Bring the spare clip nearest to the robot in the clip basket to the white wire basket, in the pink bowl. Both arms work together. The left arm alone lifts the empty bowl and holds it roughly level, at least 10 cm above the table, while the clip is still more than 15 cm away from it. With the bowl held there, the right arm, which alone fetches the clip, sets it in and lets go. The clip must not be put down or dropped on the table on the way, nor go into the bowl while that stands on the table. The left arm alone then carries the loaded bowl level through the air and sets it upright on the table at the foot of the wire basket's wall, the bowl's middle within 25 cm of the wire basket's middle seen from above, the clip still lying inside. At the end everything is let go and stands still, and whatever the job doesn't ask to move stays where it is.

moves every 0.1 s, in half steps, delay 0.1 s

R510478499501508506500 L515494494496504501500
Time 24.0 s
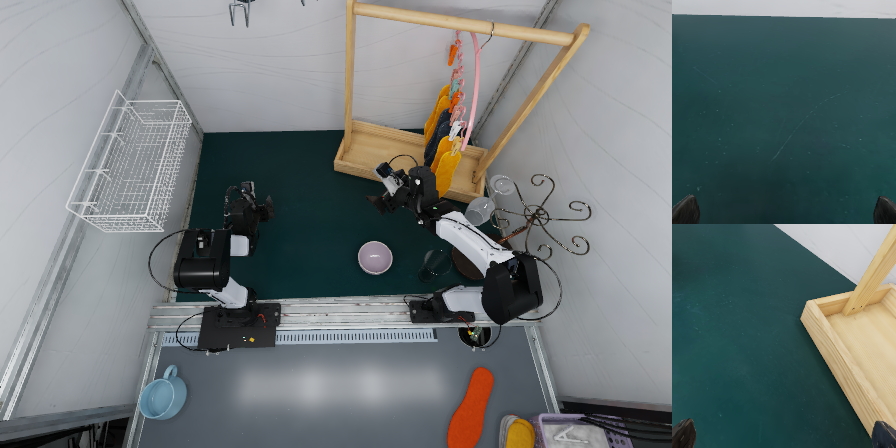C563 R532698385441549564566484573092 L430728394498542591600498503091

R522454497502516512500 L530486485492506501500
R534428495503526518500 L540478482490508500500
R544408495503532522500 L540472482492508499500
R540416500503530522500 L526482486490504500500
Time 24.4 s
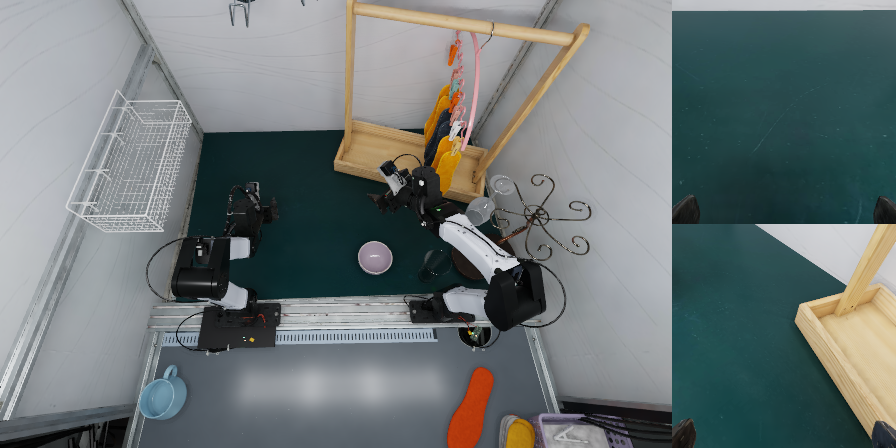C563 R534693384443546568571487569092 L435726391502545589600498498091

R543412504504530524500 L525486488490502500500
R547410503504532524500 L526484488490502501500
R547408501504532524500 L527478490492502501500
R552400498506534527500 L527474490492502501500
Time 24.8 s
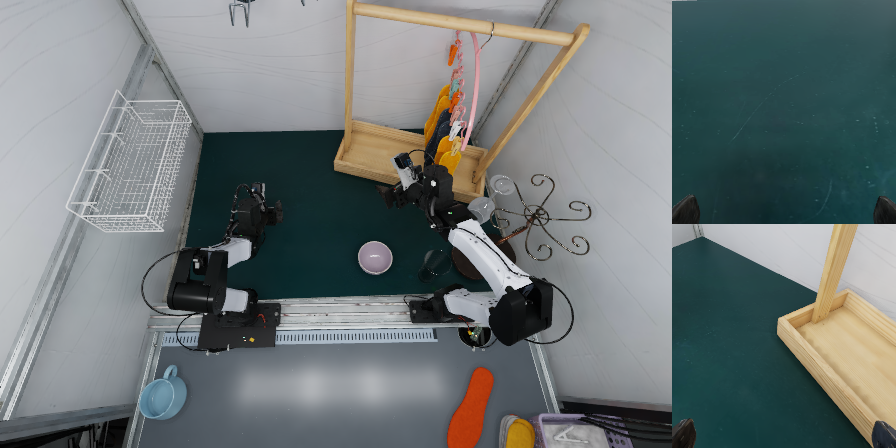C563 R540682383448541576581494559092 L440725388506550586600499494091

R556400498506534527500 L526474488492502499500
R556408496506534527500 L526476488492502499500
R560410493506534527500 L528478486490502500500
R563410490506534529500 L530478485490502500500
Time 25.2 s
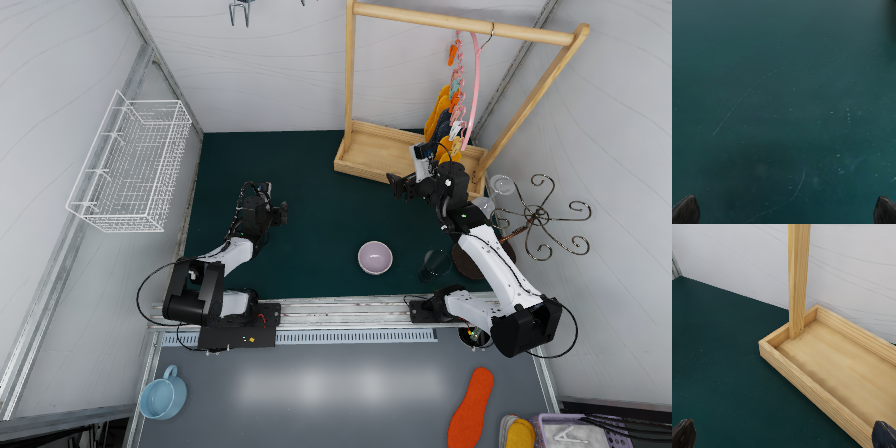C563 R547670383456533584589502546092 L446723386509554584599498490091

R563416490506532527500 L530478487490502500500
R565416488508532529500 L530476485490502501493
R568418484508534529500 L530476485490502501493
R564426484508532527500 L526478486492502501500
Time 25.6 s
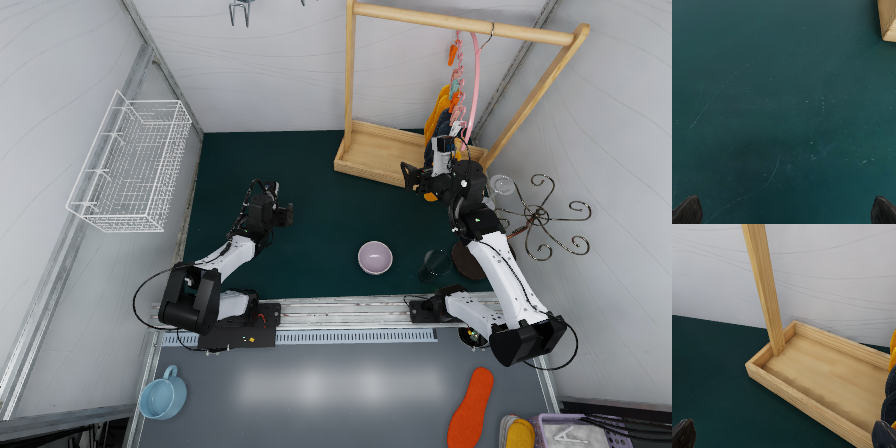C563 R556660381466526590594512532092 L452721383513559580599498486087

R570424481510532529500 L526476486492502499500
R574424479510532529500 L528478484492502499500
R567432478508530527500 L528476486494502499500
R569432473510530527500 L530474485494502499494
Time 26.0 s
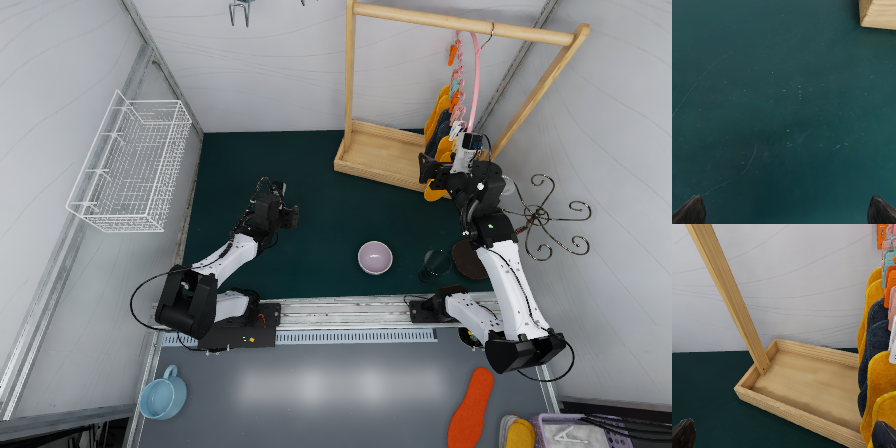C563 R568651379480519596596524515092 L459720379517564575598497481085

R572436469510532529500 L530474485492502501494
R569446471510530527500 L525474488494500501500
R570444467512530528500 L526476488494500499500
R574444465512532528500 L526480486492500499500
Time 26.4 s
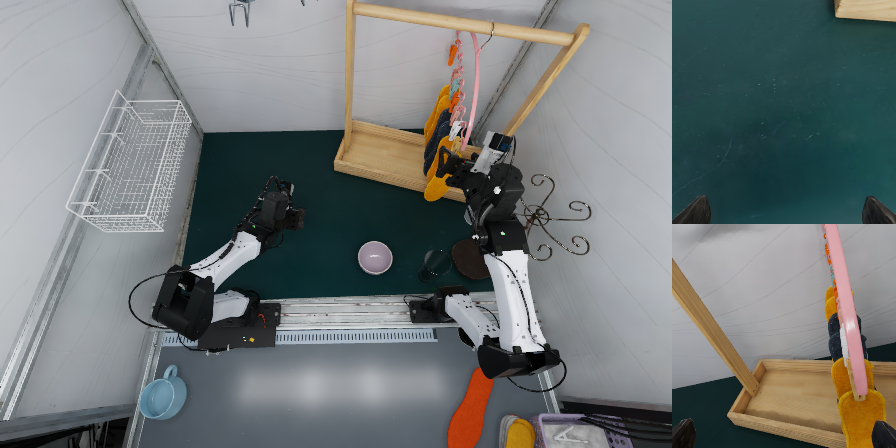C563 R578645375492514599593536502092 L464718377519567572597497477079

R564450468512528525500 L525480488494500501500
R565450464514530526500 L526480488494502501495
R569452461514532528500 L528484488492502501495
R561458464512528525500 L523486490492500501500
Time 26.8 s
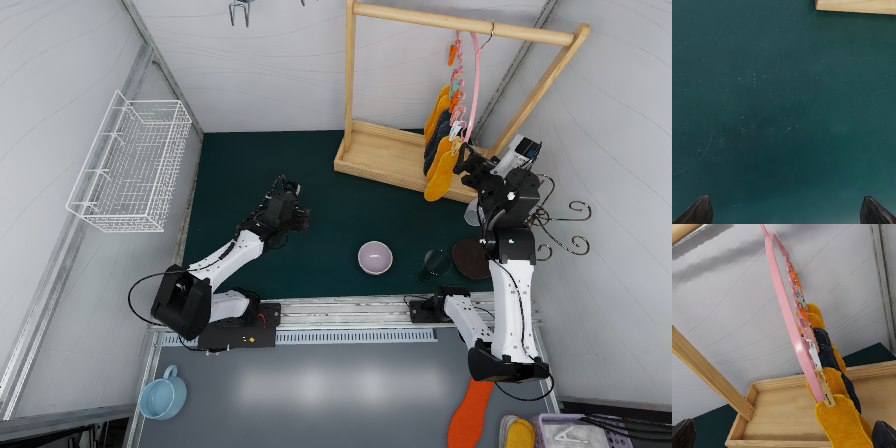C563 R589640371507510599588547489092 L469716374522570568596496473075

R565456460514530526500 L527488490492500501500
R568460457514532528500 L528490486490500501500
R555468463511526523500 L523490489492500501500
R554464457514526524493 L523488489492500501494
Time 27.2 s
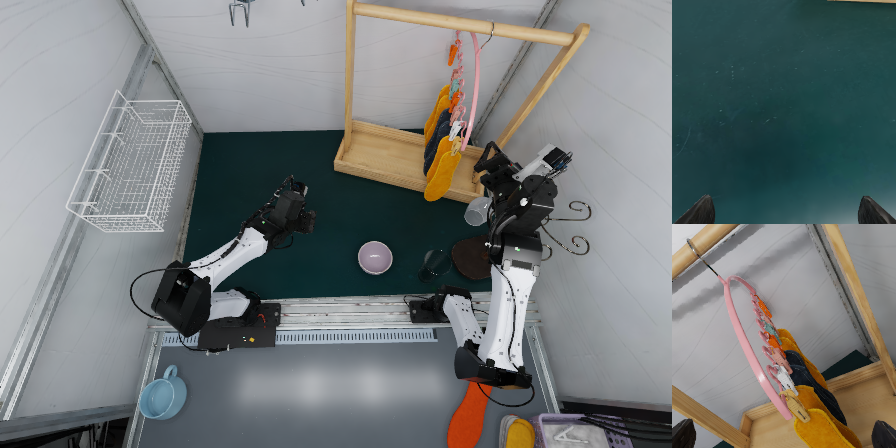C563 R601636365524508597578558476092 L475716371524573564595495470075

R558464455516528526493 L526488488492500501494
R547468461515524520500 L523490490494500501500
R548470458515526522500 L525490490494502501500
R552472454518528526500 L525492488492502501500
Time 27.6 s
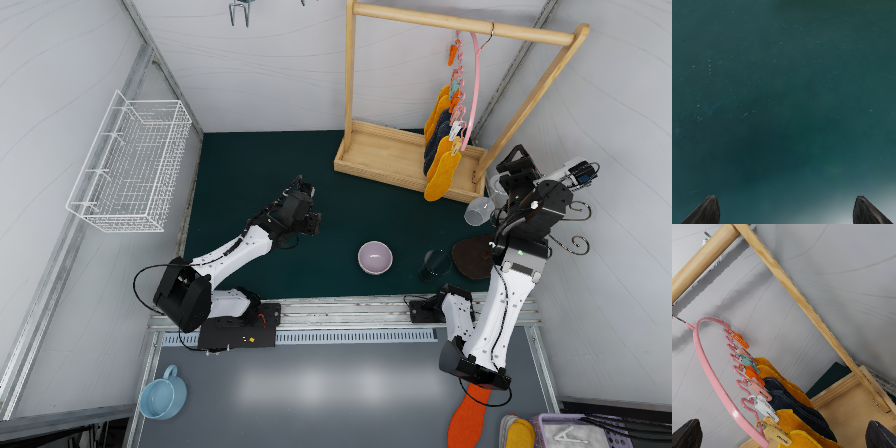C563 R609635360536507593568567469085 L479715369526576560594494468070

R544474459515524520500 L521490493494500501500
R546474455517526522493 L527490490494502501494
R547476452518528524493 L529492490492502501494
R560476440518534528493 L534492487490502501495
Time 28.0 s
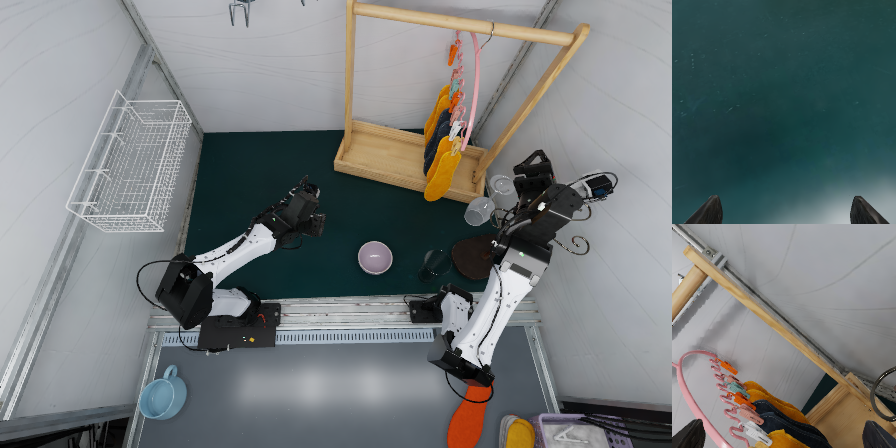C563 R619634354551508586553576462079 L484715367527578557594493465065

R563478434521538529500 L538494484490502501500
R559486435521536529494 L536494482490502500500
R556494439519536530500 L534496483490504500500
R551498438519534532495 L532496485490502501494
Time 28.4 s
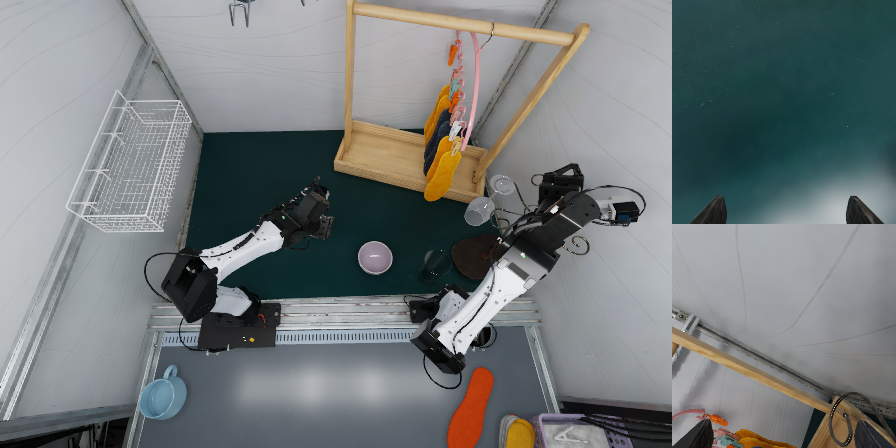C563 R631634342569510572531585458071 L490715364528581552592492462063

R549498436519534532500 L534496485490504500494
R542500429521536529494 L536498482490504500494
R536504428521536529500 L534498483490504500500
R527508427521536529494 L534500483490504500500
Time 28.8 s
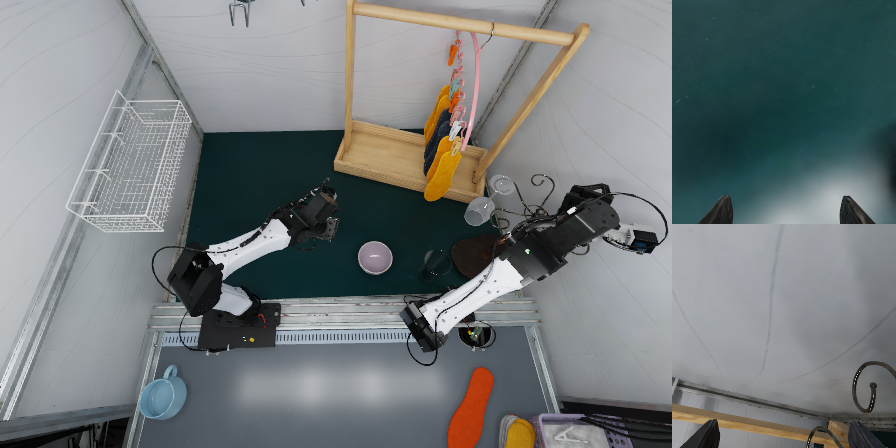C563 R640636330582517555508592461065 L495716361529583548591491460055

R525508425519536530500 L534500483490504500500
R519512426519536530495 L532500483490504500494
R515516427521536529500 L532500483490504500494
R509522428520536527495 L530498485492504499494
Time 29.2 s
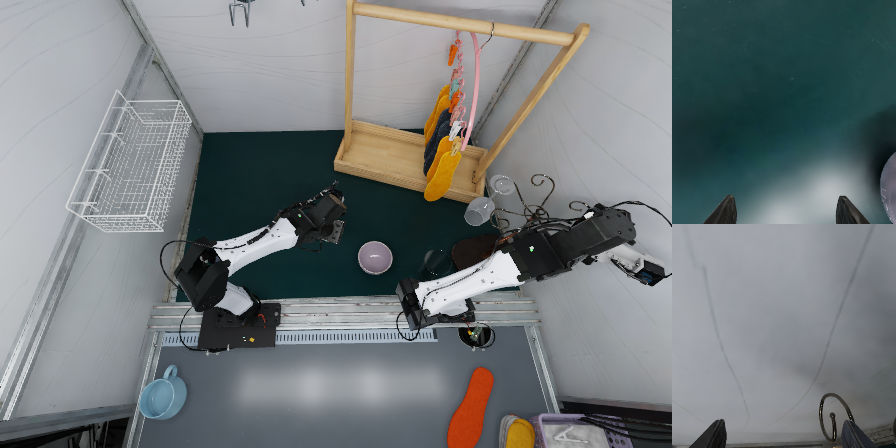C563 R645639317589526537486594469058 L500717359531585543590489457050

R507524426520538527500 L530500485492504499500
R505528426520538527494 L528500486492504499500
R503528427520538525500 L528502486490504500500
R501534427520538525494 L528500486492502499495
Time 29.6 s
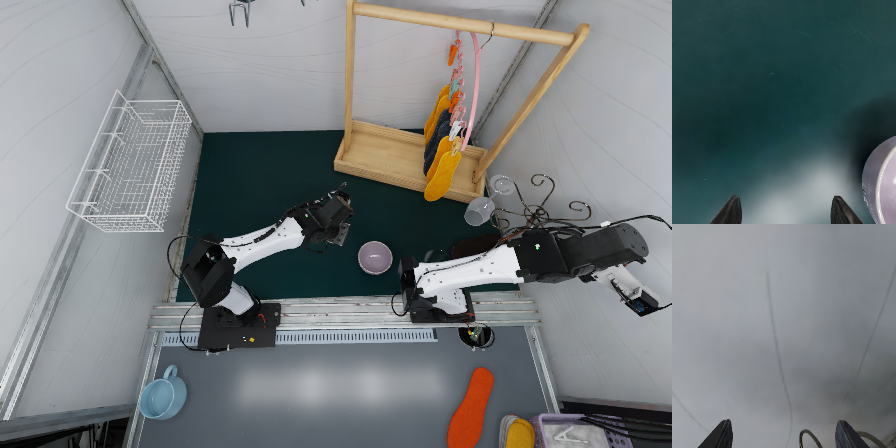C563 R647644304591537519466593483051 L504718357532586540589488455047

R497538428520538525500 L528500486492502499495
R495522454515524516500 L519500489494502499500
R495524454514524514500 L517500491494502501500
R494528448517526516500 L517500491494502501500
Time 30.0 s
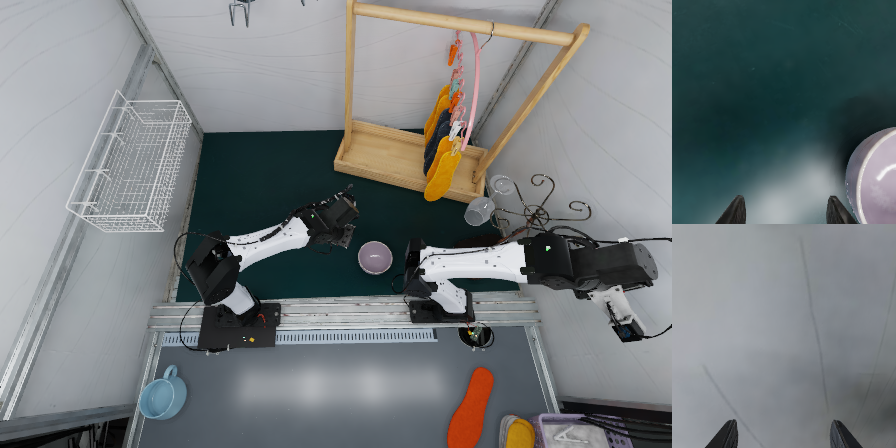C563 R647651294588547507453588498048 L507718355533587537588487454043

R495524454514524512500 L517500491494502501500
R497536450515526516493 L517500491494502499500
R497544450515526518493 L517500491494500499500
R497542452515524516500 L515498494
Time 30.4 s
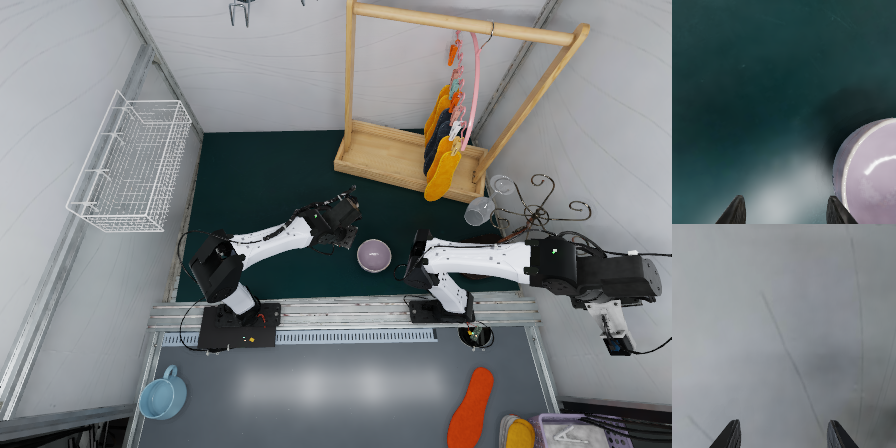C563 R646655285585553497448585512041 L510719354533588535587486453043

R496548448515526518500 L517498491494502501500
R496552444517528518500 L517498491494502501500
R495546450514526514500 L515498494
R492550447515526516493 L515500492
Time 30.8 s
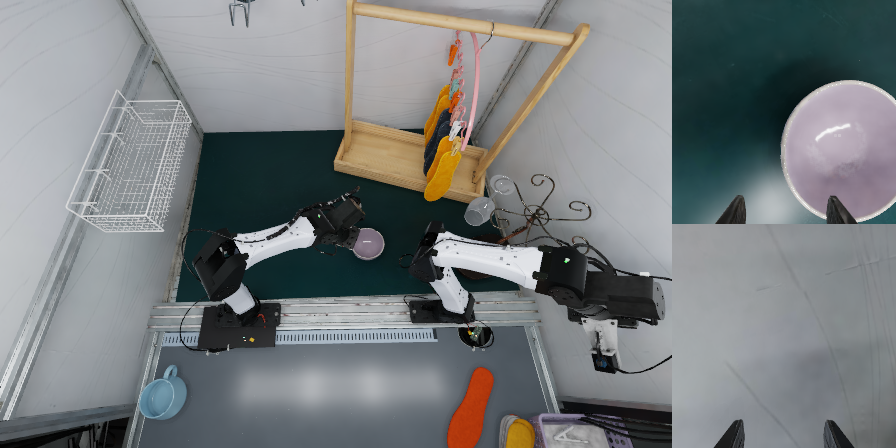C563 R646663275578561488443578526041 L512720353533588533587485452043

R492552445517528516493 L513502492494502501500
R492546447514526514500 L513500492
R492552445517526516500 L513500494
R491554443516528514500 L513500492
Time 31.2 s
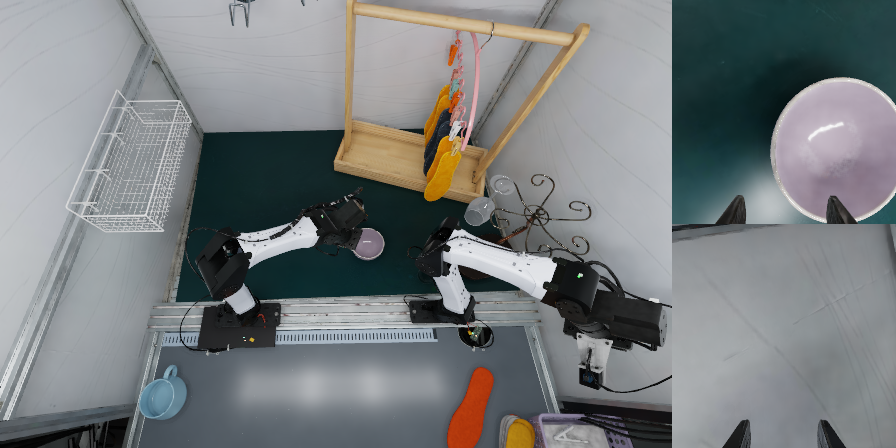C563 R645671267571569483441570540034 L513720352534589532586485452043

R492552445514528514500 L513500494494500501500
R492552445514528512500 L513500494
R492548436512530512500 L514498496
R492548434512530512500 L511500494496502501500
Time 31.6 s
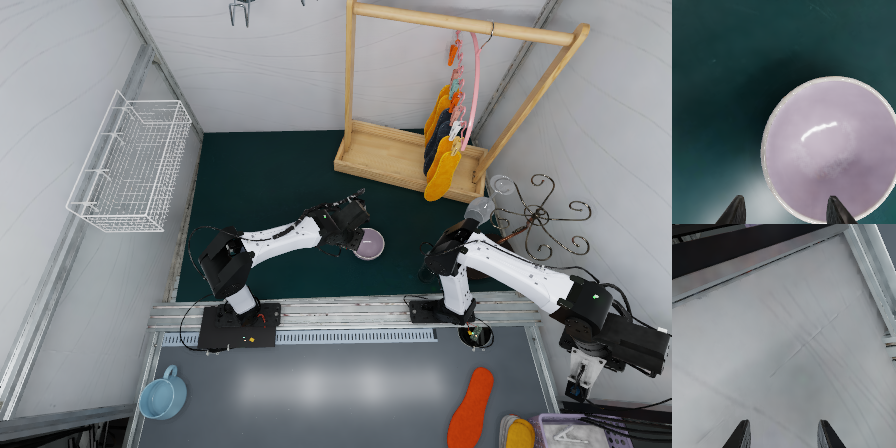C563 R644681258562577481442560555034 L515721352534589531586484452043

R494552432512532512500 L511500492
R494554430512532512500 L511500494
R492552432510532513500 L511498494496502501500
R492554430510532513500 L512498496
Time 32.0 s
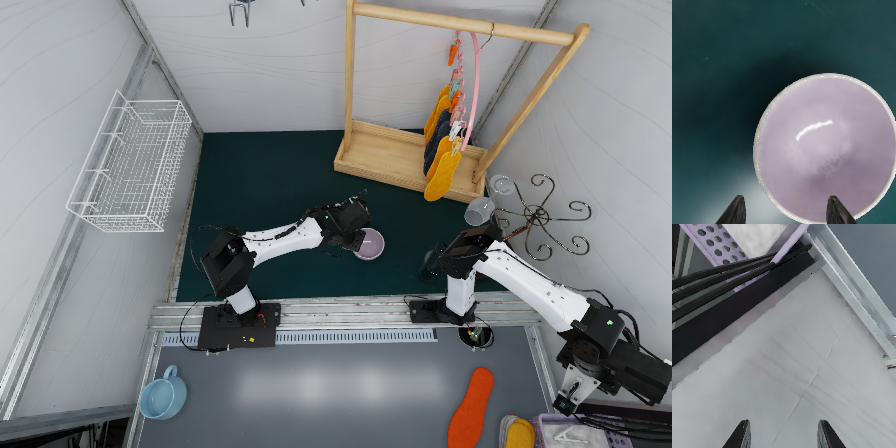C563 R643690249552583480447550568034 L516721351534589529586484451043

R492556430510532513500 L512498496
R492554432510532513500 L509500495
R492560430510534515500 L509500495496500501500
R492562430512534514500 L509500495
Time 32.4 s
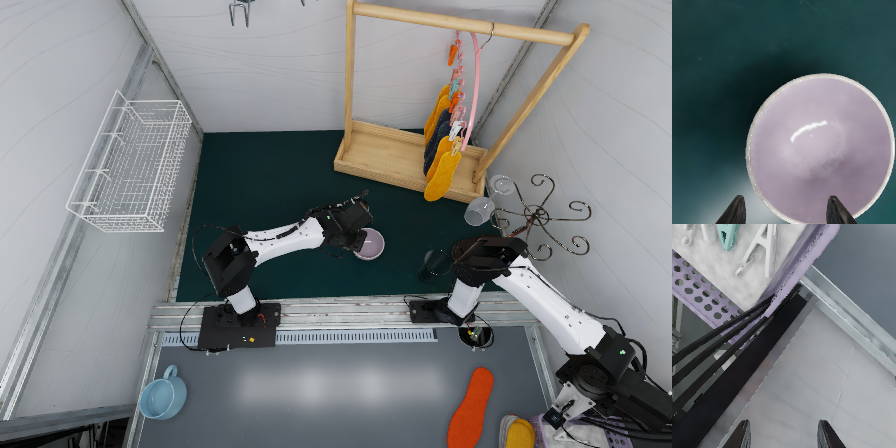C563 R642700240543588479455541579034 L517722350534590529585484450043

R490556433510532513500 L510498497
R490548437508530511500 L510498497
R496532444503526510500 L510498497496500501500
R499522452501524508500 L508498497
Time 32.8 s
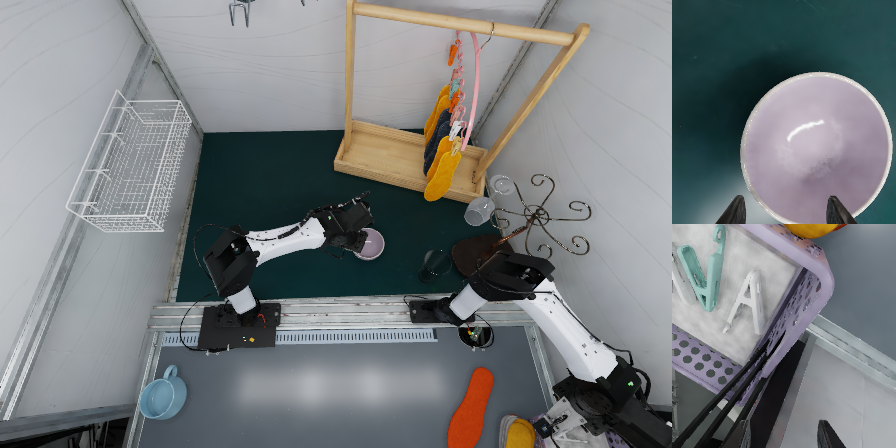C563 R641710232534592482463531588034 L518722350534590528585483450043

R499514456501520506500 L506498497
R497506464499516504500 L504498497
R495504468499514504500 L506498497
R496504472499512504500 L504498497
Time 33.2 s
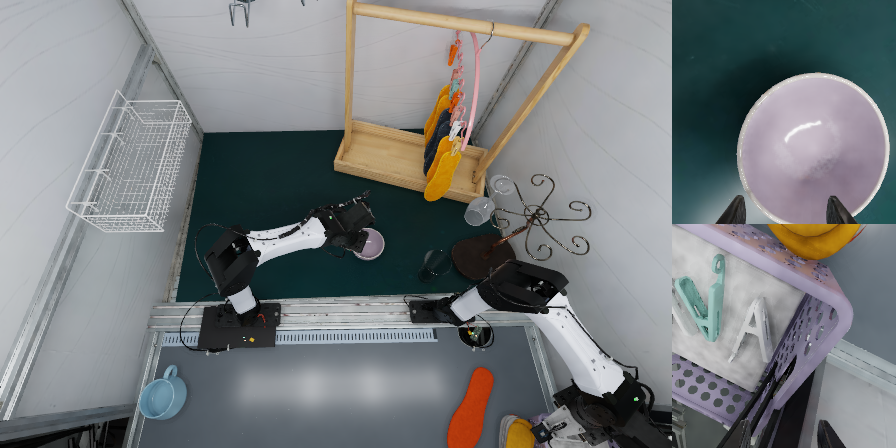C563 R641714228531593481469528591034 L518722350534590528585483451043

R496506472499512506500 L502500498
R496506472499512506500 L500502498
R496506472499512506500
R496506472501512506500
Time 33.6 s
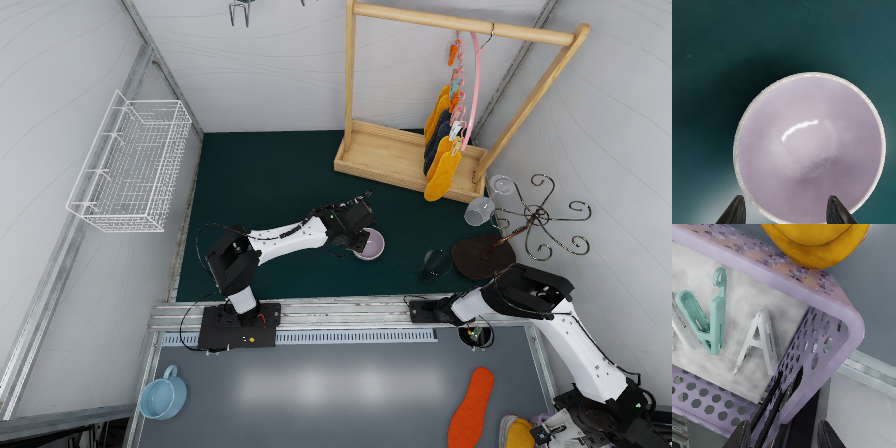C563 R641716226529594482471527592034 L518722350533590527585483451043

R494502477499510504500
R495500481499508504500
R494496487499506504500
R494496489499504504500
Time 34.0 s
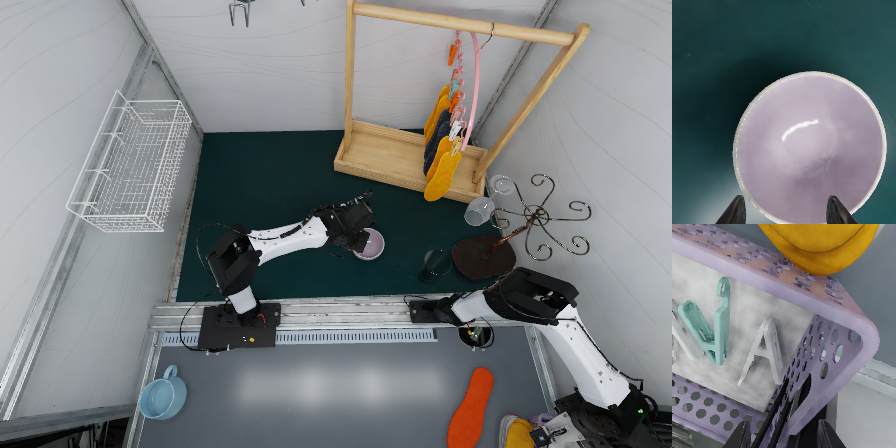C563 R641717224528594482474526593034 L518722350533590527585483451043

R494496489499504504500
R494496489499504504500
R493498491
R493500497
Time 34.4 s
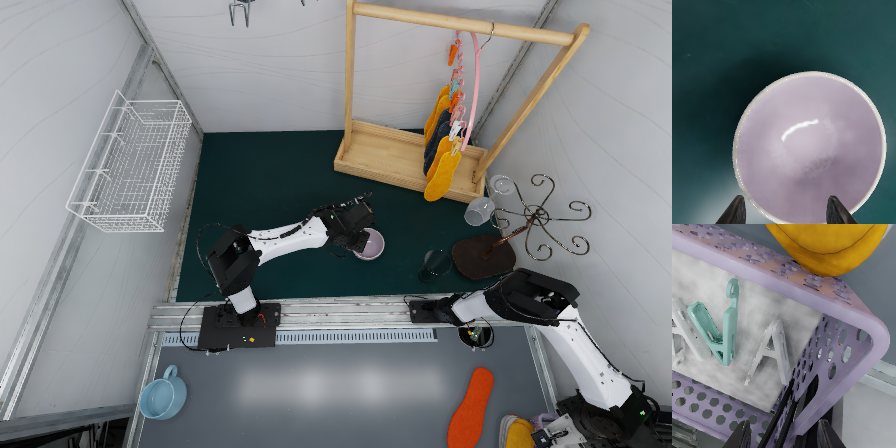C563 R641716223527594480475527593034 L518722350533590527585483451043

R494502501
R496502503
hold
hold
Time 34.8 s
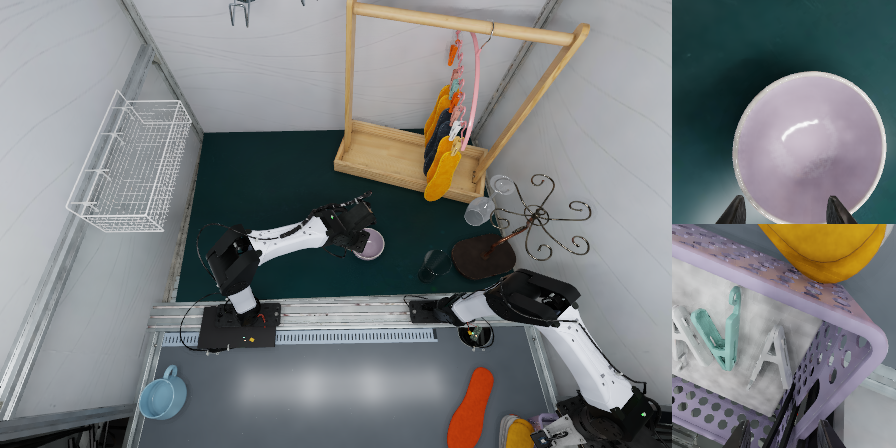C563 R641716223526595480475526593034 L518722350533590527585483451043

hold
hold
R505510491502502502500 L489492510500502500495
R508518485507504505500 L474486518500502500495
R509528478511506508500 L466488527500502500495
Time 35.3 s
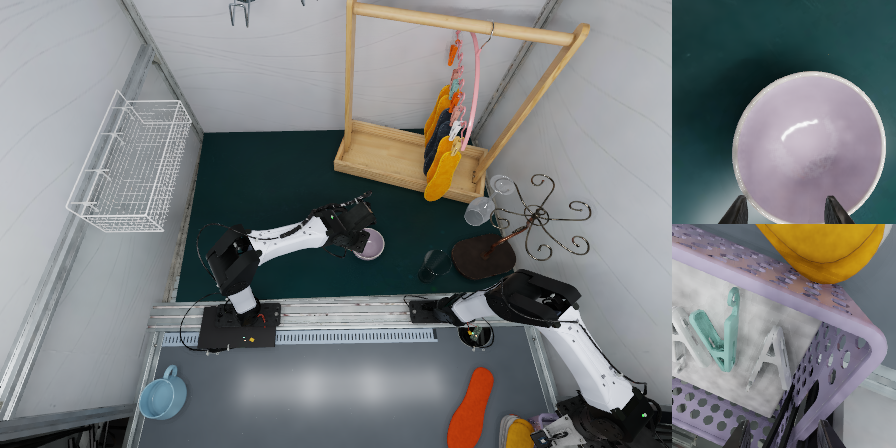C563 R641717222525595481475525594034 L518722350534590526585483450038

R507532479513508508500 L457490537
R504530483514508510500 L473504532
R500528490514508510500 L487518520
R501526496512506510500 L502530512
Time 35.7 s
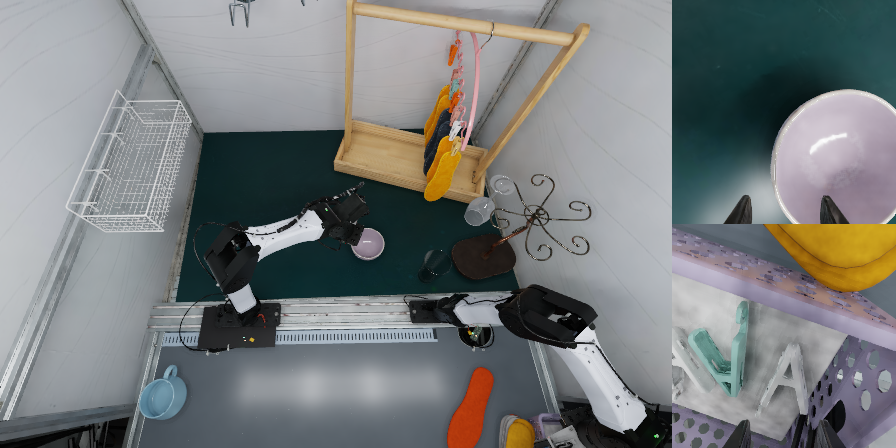C563 R643722217520597486478518596034 L515722356533590527586483452036

R498526500512504510500 L506544511
R497526505513502508500 L504552512
R497526507513500508500 L501550510
R497526507511500506500 L501542510
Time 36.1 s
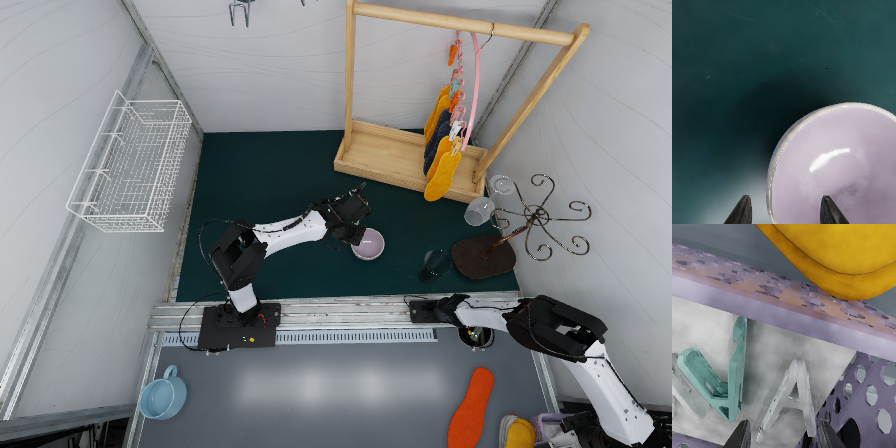C563 R643725216516598491479513597034 L517726357534590527585483451036

R497526507509500507500 L501538510
R497524507509500505500 L500536510
R499524506507500505500 L497534509
R499520504505500503500 L495530507
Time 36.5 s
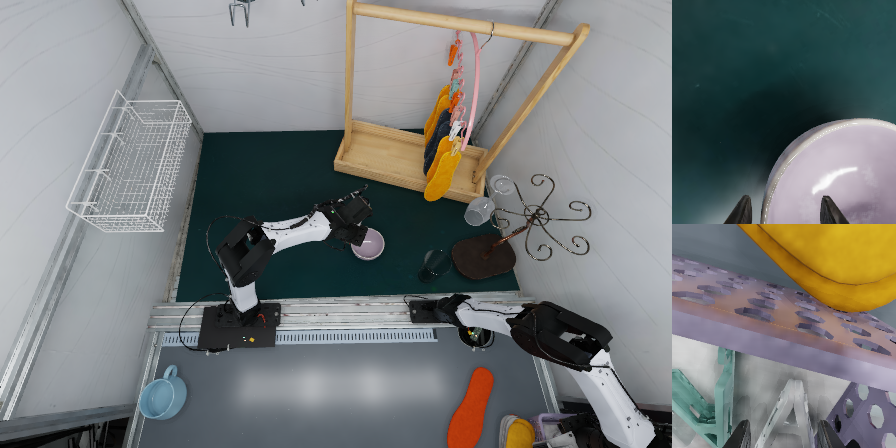C563 R643729216513599495478508597034 L519731359534590527585482450036

R499516504 L493528505
R499512504 L490524503
R499512504 L488522502
R499512504502500502495 L486518500498500502495
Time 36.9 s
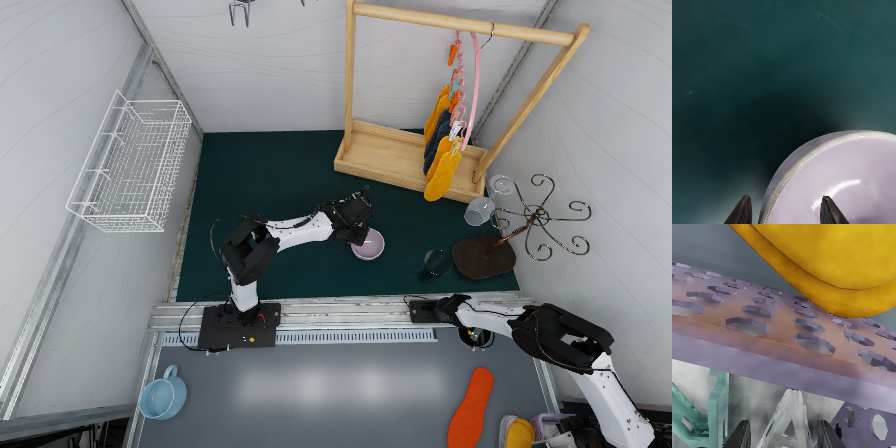C563 R643730216513599495478507597034 L520732359535590527585482450036

R499512504502500502495 L484518498498500502495
R499510504502500502492 L484518498496500503492
R499510504502500502492 L484518498497500505492
R499508504502500502492 L488512500498500502492
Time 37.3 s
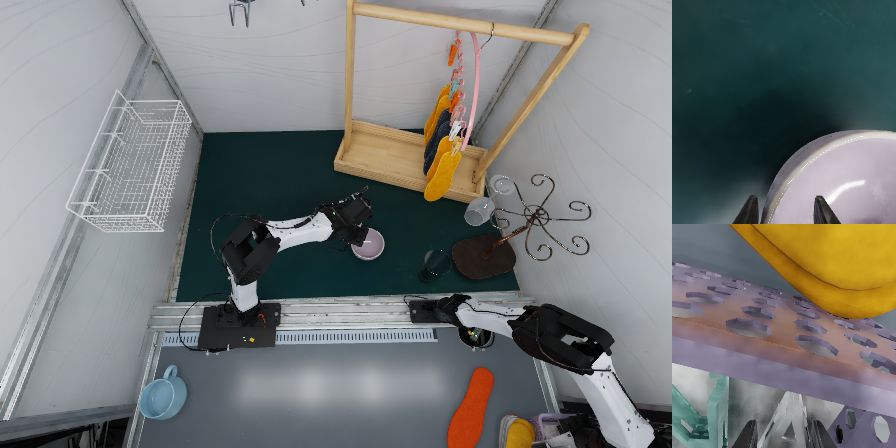C563 R643731216513599495478507597024 L519733359535590527585482451026

R499508504502500502492 L494508499498502502492
R499508504502500502495 L496506499500502502492
R499508504502500502495 L498500500500502500492
R499508504502500502506 L498500500500500500492
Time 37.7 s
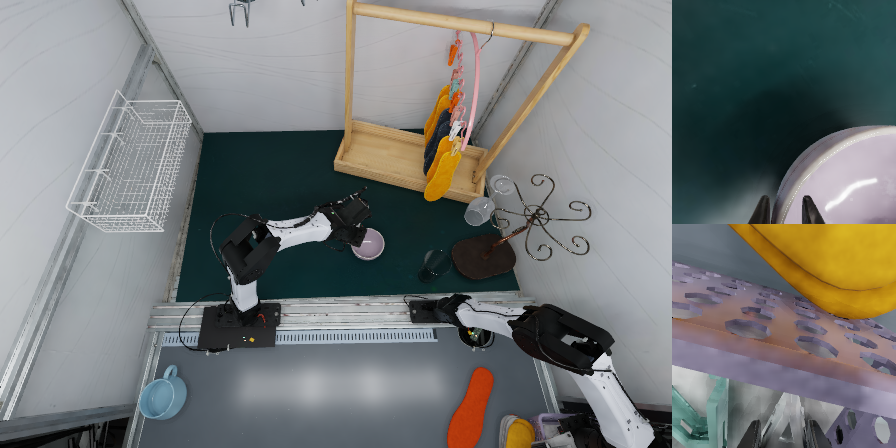C563 R643731216513599495478507597023 L518734359534590526585483450014

R497506505 L502500500500500500494
R497506505 L504498497500500500495
R497506505 L504498497500500500495
R499506504 L504498499500500500495
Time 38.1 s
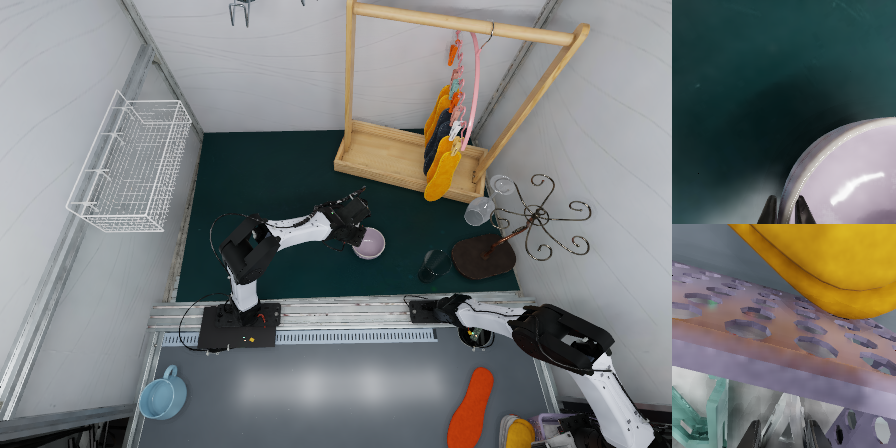C563 R643731216513599495478507597023 L518735359534590526585483450010

R497506505 L502500500500500500495
R494500503500500500500 L502490500500500500506
R492496501498500498500 L502482500
R490486501493500495500 L500468500
